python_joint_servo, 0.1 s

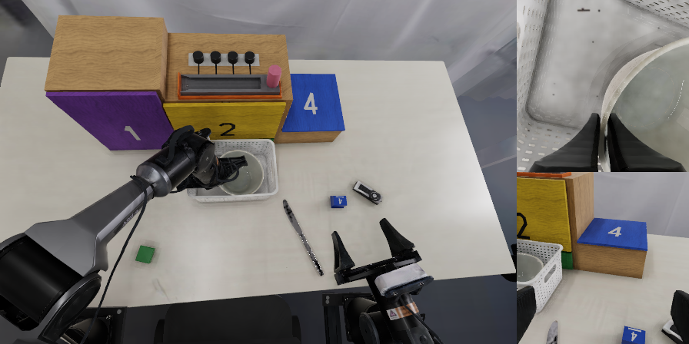R joints 8 0 0 12 19 -11, 179 -260 189, 95 19 -25, 19 -98 0, 100. L joints -36 118 -83 -9 54 -49, 329 28 60, 2 -14 -99, 31 -94 14, 4. Camera 150 -6 707, 29 -10 -95, -5 -99 9
right.servo_j([0.138, 0.005, -0.002, 0.204, 0.337, -0.191])
right.gripper.move(0.100)
left.servo_j([-0.627, 2.055, -1.455, -0.157, 0.950, -0.859])
left.gripper.move(0.004)

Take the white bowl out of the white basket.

left.servo_j([-0.625, 2.022, -1.470, -0.157, 0.954, -0.858])
left.gripper.move(0.000)
